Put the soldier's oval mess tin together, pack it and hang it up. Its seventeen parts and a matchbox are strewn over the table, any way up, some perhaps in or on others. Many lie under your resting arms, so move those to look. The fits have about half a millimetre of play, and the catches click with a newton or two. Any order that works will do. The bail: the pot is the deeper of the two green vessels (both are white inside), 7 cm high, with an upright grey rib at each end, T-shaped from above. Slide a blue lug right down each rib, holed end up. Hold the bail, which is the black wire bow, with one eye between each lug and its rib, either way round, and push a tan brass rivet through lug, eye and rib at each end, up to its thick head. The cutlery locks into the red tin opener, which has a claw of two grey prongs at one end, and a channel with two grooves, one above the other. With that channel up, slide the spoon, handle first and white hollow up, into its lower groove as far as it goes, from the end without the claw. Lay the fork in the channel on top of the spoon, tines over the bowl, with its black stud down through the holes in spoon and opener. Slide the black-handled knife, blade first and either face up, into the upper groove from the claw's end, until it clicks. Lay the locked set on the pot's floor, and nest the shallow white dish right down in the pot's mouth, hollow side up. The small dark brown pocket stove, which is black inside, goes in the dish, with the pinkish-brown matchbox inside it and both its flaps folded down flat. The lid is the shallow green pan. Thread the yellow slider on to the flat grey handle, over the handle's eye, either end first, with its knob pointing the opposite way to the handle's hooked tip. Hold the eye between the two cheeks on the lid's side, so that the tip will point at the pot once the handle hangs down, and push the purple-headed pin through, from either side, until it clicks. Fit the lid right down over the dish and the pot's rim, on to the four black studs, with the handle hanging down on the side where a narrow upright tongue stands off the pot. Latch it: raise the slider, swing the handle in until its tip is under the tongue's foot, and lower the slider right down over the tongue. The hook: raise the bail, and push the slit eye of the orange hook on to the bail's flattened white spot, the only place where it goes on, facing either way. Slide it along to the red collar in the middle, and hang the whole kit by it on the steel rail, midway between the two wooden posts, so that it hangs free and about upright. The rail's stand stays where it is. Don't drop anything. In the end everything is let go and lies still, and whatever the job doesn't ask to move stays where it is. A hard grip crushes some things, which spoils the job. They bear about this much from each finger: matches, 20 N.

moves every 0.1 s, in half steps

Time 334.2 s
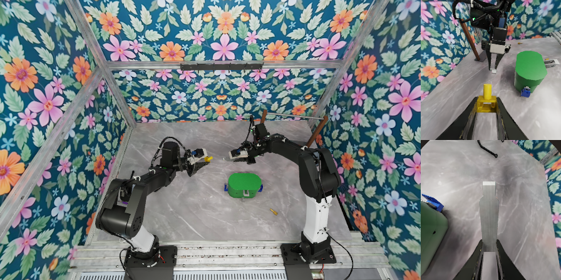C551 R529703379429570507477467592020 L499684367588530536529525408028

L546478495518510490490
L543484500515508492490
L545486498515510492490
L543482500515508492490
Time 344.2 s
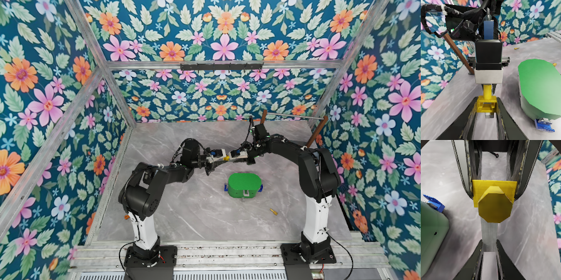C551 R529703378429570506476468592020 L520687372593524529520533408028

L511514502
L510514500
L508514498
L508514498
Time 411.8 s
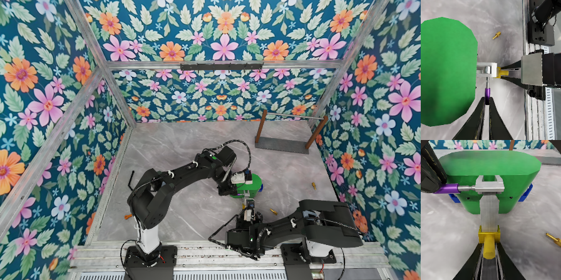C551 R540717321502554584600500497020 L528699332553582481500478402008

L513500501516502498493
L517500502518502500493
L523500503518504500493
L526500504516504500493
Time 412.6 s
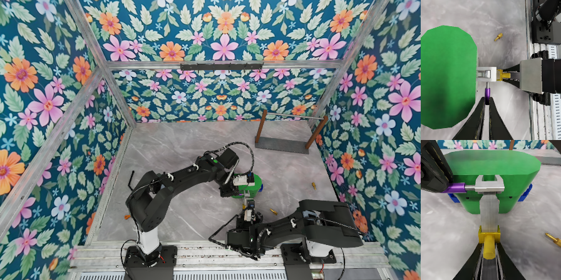C551 R540717321502554584600500497020 L530699332553584487499485401008

R496498501 L530500503508502498493
R494498501 L530500503506502499493
R496498501 L522500505506502499493
R498498500 L514500509
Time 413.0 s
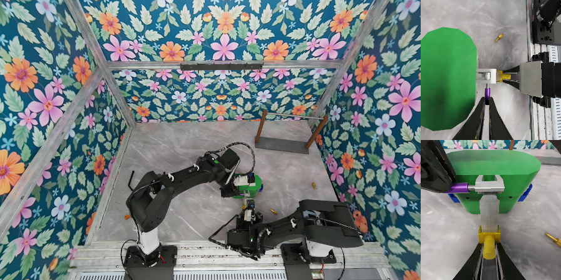C551 R540717321502554584600500497020 L531699332553584488500486401008

L511502510
L511502510
L511502510
L511502510
L511502510
L511502510
L510502508
L510500508
L510500508
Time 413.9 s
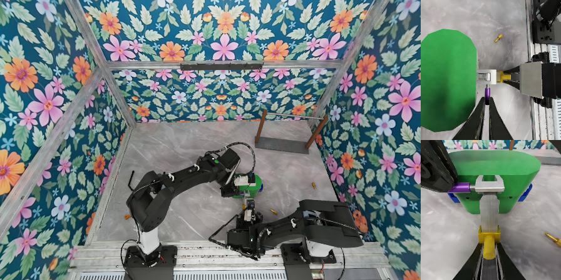C551 R540717321502554584600500497020 L531699332553584488498487401008

L508502506
L504502507
L503500505
L503500505
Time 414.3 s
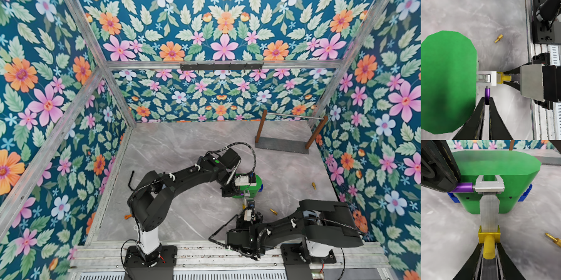C551 R540717321502554584600500497020 L532699333553584488498487401008

L503500505
L503500505
L503500505
L501500506
L501500506
L501500506
L501500506
L501500506
L501500504
L501500504
L501500504
L501500504
L501500504
L504500499
L507502494502504500493
L511500495503502503493
L517500494502502510493
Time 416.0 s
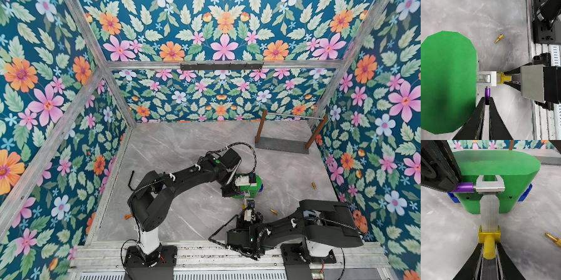C551 R540717321502555584600500497020 L532699333552584489498488401008

R498500500 L521500493501496506493
R496500501 L521502493499488502493
R494500499 L516502496498492492493
R492500500 L516504500499500486493
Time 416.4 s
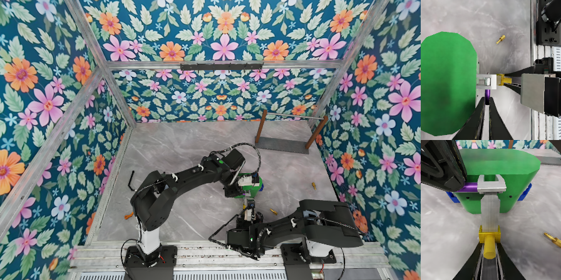C551 R540717321503555584600499496020 L534699333551586491501489401008

R490500500 L516502496500506492493
R488500501 L517502494500512498493
R490500500 L512502497500506498493
R490500500 L508502498499500496493
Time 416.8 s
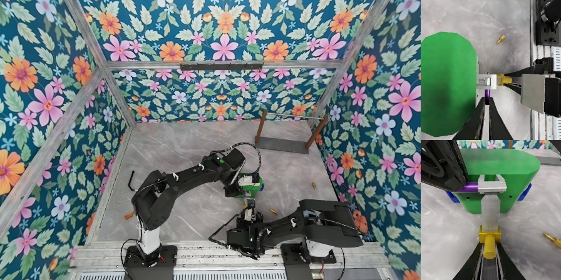C551 R540717322504555584600499496020 L534698333550586490500488401008

R492500500 L501502498
R494500501 L495502497
R496500501 L493502497
R496500501 L493502497
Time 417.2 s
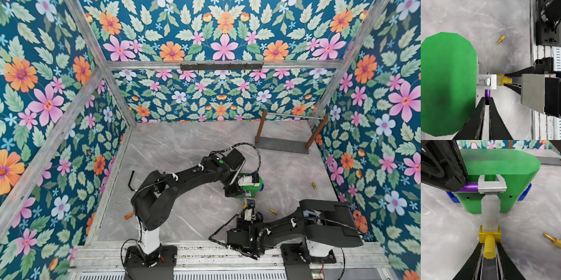C551 R540717322504555584600499496020 L534699333551586490500489401008

R496500501 L495502495
R496500501 L495502495
R496500501 L495502495
R496500501 L495502495
R496500499 L494502493
R496500501 L494502493
L495502495
R496500501 L495502495499500496514
L495502495499500496510
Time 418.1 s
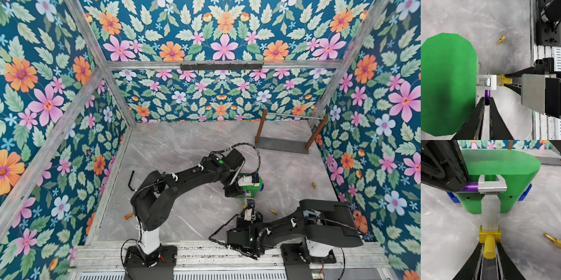C551 R540717322503555584600500497020 L535698334552585492500490400013

L494502493499502496508
R506502499 L482508484493500504500
R506502499 L484504483493502504500
R506502499 L486502485493502504500
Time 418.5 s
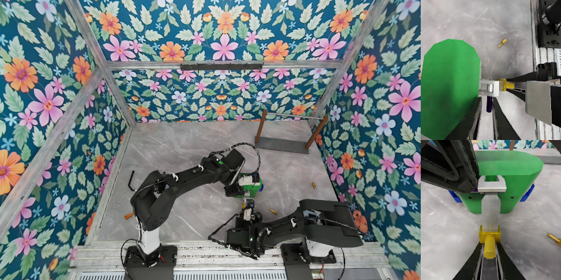C551 R539717322502554584600501497020 L535699334553584493500491400018

R506502499 L486502485493502504500
R506502499 L488502482495502503500
R508502498 L488500484495502503500
R508502498 L489498488
R508502498 L492492494
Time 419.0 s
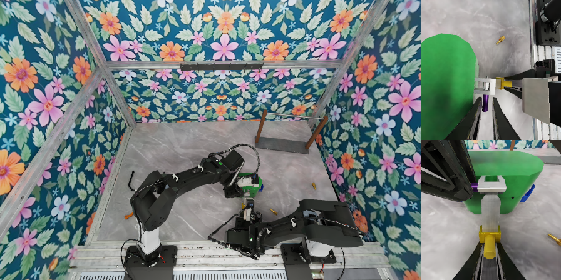C551 R539717322502554584600501497020 L534700332552585490499489401018

R508502498 L495494495
R508502498 L498496499
R508502500
R506500501
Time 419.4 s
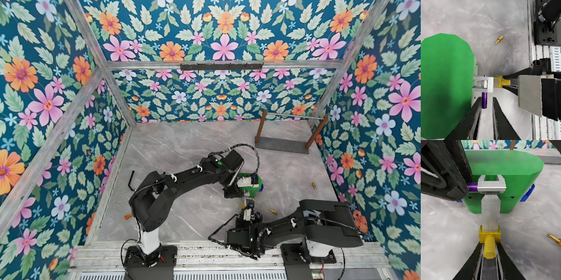C551 R539717322502554584600501498020 L534699332552585490499489401018

R506500501
R506500501
R504500501
L493486504
L482470504
L471444507
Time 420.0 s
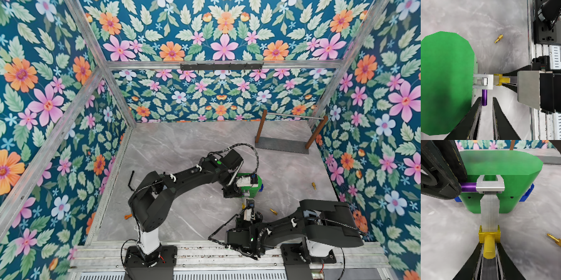C551 R539717322502554584600501498020 L533699332552585490499488401018

L465426508
L473432508
R501504504508502500500 L476442504
R500506508514502499500 L478456501
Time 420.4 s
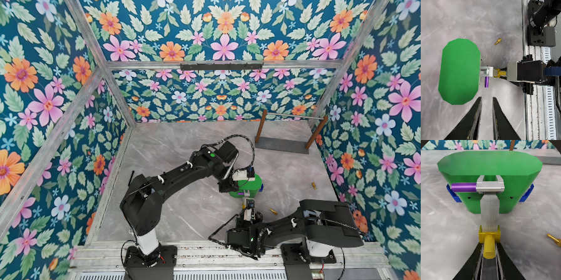C551 R539717322502554584600501497020 L528687333552585491499489401018

R500508510518502500500 L480462501
R501508512520502499500 L482462504
R498506511519500502500 L486466503
R496504509515500503500 L490470502
